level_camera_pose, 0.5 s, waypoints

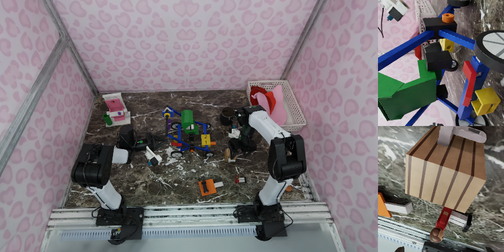R 229 877 418, -13 94 -32, 95 21 24, 64. L -119 872 493, 93 21 31, -20 98 -7, 0. Camera 986, 0 83 55, 100 0 0
R557719354487594468595521524064 L470718373593521531480598493000

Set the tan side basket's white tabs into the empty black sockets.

R552717357509598484559507580064
